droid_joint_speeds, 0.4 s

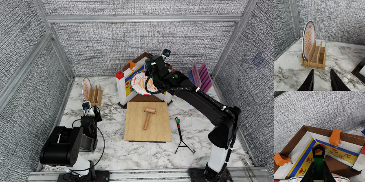R joints 42 107 112 -36 39 44, 451 -39 353, 91 -2 -41, -18 -92 -36, 16. L joints -2 88 9 70 -12 -7, 355 323 132, 98 16 -14, 17 -98 9, 29. Camera -151 66 873, 65 -1 -76, -2 -100 0

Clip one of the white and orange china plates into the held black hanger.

[0.08, 0.26, 0.06, -0.08, 0.48, -0.03, 1.00, 0.22, 0.41, 0.20, 0.06, -0.06, 0.12, 0.69]
